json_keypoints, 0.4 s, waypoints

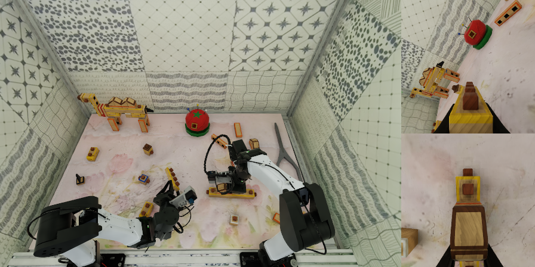R 256 -186 67, 2 25 -97, 100 -6 0, 32. L 249 42 116, 99 -7 -15, -16 -53 -83, 31. Camera -107 -68 869, 63 0 -77, -1 -100 0
{"right": {"points": [254.6, -215.8, 183.0, 230.8, -184.0, 66.8, 282.2, -187.3, 66.8]}, "left": {"points": [130.6, 50.9, 133.8, 244.8, 28.8, 94.7, 253.2, 55.7, 137.2]}}

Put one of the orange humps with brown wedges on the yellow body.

{"right": {"points": [255.9, -223.8, 217.0, 222.4, -194.6, 100.2, 291.7, -200.7, 99.5]}, "left": {"points": [130.6, 50.8, 133.6, 247.3, 36.9, 107.3, 250.6, 47.4, 124.0]}}
